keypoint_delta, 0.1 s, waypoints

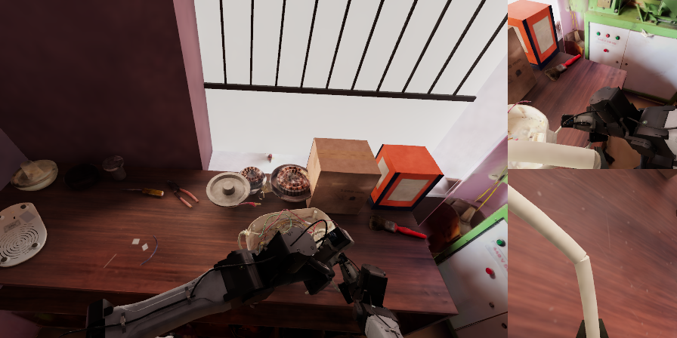R 361 860 319, 17 71 69, 85 -46 25, 6. L 201 547 238, 86 41 31, 35 -3 -94, 7. Camera 907, 2 72 69, 100 -3 0

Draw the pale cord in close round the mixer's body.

R498501500503500499491506496 L499483509497487525500486511
